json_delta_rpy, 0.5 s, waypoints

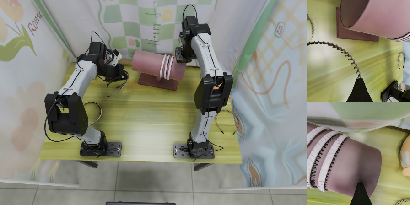R 405 -165 210, 26 6 -96, 16 -99 -1, 0. L 321 116 178, 28 -60 -75, -11 -80 59, 1. Camera -185 -21 885, 46 0 -89, 2 -100 2

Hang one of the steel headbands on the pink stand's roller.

{"right": {"position": {"x": -3.7, "y": 4.0, "z": -29.5}, "rotation": {"roll": -0.8, "pitch": 4.6, "yaw": 0.3}}, "left": {"position": {"x": 67.9, "y": 14.4, "z": 49.1}, "rotation": {"roll": -16.1, "pitch": -8.1, "yaw": -7.3}, "grip": 0.00}}
